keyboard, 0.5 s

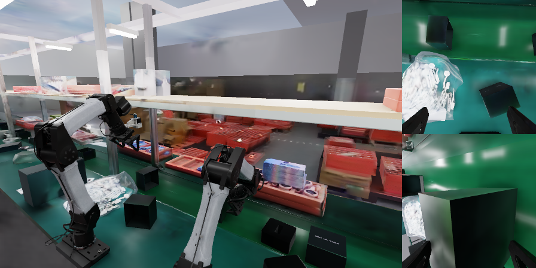R 98 526 840, -54 65 53, 58 74 -33, 95. L -325 279 894, 23 89 41, 86 2 -52, 95. Camera 593, 0 24 97, 100 0 0

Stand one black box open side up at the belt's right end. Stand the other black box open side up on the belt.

R> d19 r33 s14 i7 e9 l3
